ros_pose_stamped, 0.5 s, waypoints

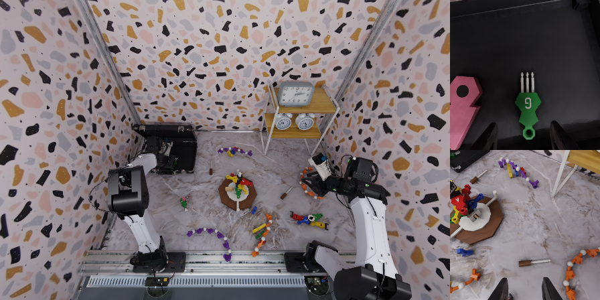R 258 -284 238, 61 45 -65, 59 -81 -1, 30. L 464 342 62, 55 -10 -83, -18 -98 0, 50. Camera -129 62 879, 64 -2 -77, 0 -100 2
right_pose: {position: {x: 0.2580, y: -0.2836, z: 0.2382}, orientation: {x: -0.863, y: -0.280, z: -0.399, w: 0.133}}
right_gripper: {position: 0.0296}
left_pose: {position: {x: 0.4637, y: 0.3415, z: 0.0619}, orientation: {x: 0.952, y: -0.088, z: 0.291, w: 0.025}}
left_gripper: {position: 0.0505}

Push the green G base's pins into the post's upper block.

right_pose: {position: {x: 0.2571, y: -0.2834, z: 0.2381}, orientation: {x: -0.863, y: -0.280, z: -0.398, w: 0.135}}
right_gripper: {position: 0.0301}
left_pose: {position: {x: 0.4799, y: 0.3384, z: 0.0325}, orientation: {x: 0.952, y: -0.087, z: 0.293, w: 0.023}}
left_gripper: {position: 0.0509}
